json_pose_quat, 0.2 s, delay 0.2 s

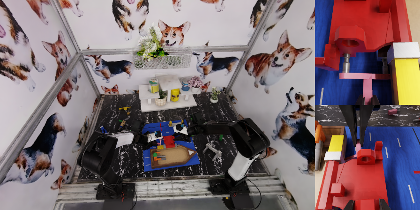R 273 -40 76, -4 86 -51, 100 6 3, 24. L 249 85 45, 7 -70 -71, -100 -9 -1, 8. Camera -145 74 863, 66 -1 -75, -3 -100 -2
{"right": {"position": [0.273, -0.040, 0.076], "rotation": [0.352, -0.588, -0.639, -0.351], "gripper": 0.024}, "left": {"position": [0.249, 0.085, 0.045], "rotation": [0.254, 0.682, -0.625, 0.282], "gripper": 0.008}}

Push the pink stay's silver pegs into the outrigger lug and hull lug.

{"right": {"rotation": [0.352, -0.588, -0.638, -0.351], "gripper": 0.000}, "left": {"position": [0.250, 0.081, 0.045], "rotation": [0.255, 0.683, -0.624, 0.281], "gripper": 0.000}}
